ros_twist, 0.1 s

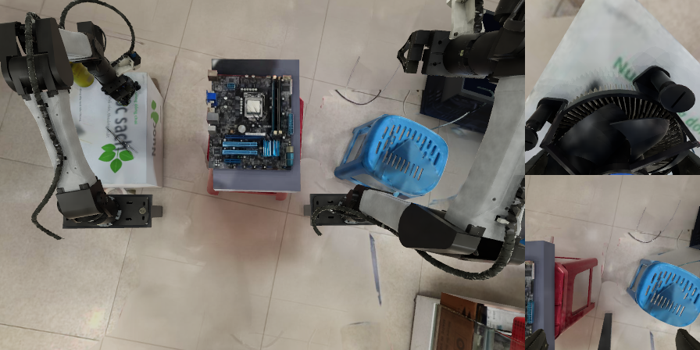R 275 -355 309, 45 1 -89, -2 -100 -2, 92. L 412 385 -203, -1 0 -100, -75 -66 1, 92. Camera -5 -12 808, 12 -8 -99, -1 -100 8

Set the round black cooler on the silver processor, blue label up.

right_twist: {linear: {x: 0.000, y: 0.000, z: 0.000}, angular: {x: 0.00, y: 0.00, z: 0.00}}
right_gripper: {position: 0.093}
left_twist: {linear: {x: 0.003, y: 0.001, z: 0.000}, angular: {x: 0.00, y: 0.00, z: 0.00}}
left_gripper: {position: 0.093}
